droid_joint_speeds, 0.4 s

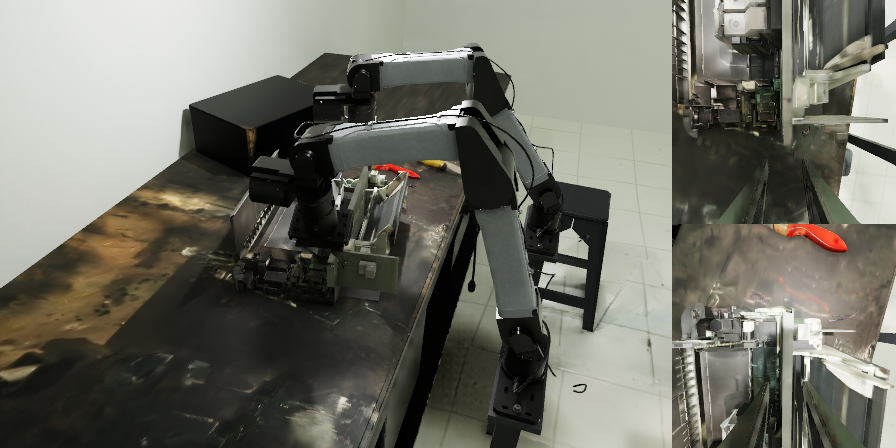R joints 19 126 122 -87 19 99, 416 -148 145, 8 -32 -94, -98 -17 -3, 36. L joints 5 109 95 -75 24 85, 367 191 147, 5 -41 -91, -99 -15 1, 36. Camera 57 946 736, 30 -78 -55, -93 -36 0

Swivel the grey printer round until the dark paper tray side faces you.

[0.00, -0.02, -0.06, 0.04, 0.00, 0.00, 0.62, -0.01, -0.01, -0.06, 0.07, 0.00, -0.01, 0.62]
